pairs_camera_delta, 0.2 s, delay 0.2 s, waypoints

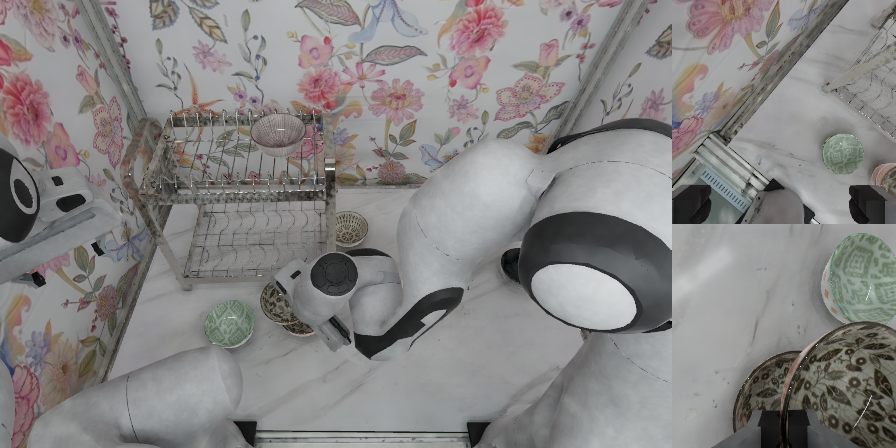R -70 196 823, -24 43 87, -68 -72 16, 4. L -415 61 591, 0 64 77, 77 -49 41, 78. Camera 880, 0 -64 -77

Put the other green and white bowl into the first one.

R: position x=+27 y=-4 z=-10 rotation rx=+0.0 ry=+0.5 rz=+1.3 grip=-4 | L: rotation rx=-0.1 ry=-0.1 rz=-0.2
